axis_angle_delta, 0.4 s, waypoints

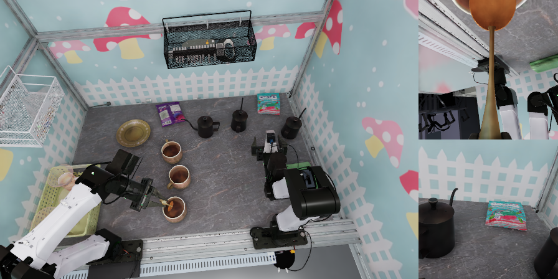R 363 -318 141, 99 -11 -10, -9 -99 15, 94. L 111 99 197, -19 -72 -67, 90 -39 17, 16. Camera -137 -48 933, 55 -3 -84, -8 -100 -2

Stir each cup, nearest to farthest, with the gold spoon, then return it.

right position: 0.0 0.0 0.0
left position: 0.3 -0.4 -3.2; rotation: -0.18 0.68 0.71 2.8; gripper: 0.0
